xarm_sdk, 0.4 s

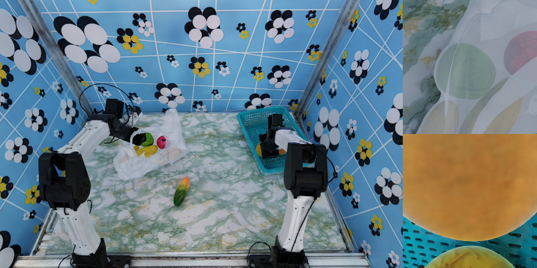R 478 -341 34, 38 -2 -92, -92 -9 -38, 62. L 482 250 136, 45 -19 -87, -40 -92 -1, 89. Camera -117 -46 879, 63 1 -77, 0 -100 -1
right.set_servo_cartesian([478.0, -341.4, 34.5, -157.9, -3.3, -85.7])
right.set_gripper_position(567)
left.set_servo_cartesian([482.1, 249.7, 135.5, -179.5, -29.4, -23.6])
left.set_gripper_position(813)

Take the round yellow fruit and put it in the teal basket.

right.set_servo_cartesian([473.9, -341.7, 31.8, -158.9, -3.5, -85.3])
right.set_gripper_position(194)
left.set_servo_cartesian([482.1, 249.6, 135.6, -179.6, -29.4, -23.6])
left.set_gripper_position(817)
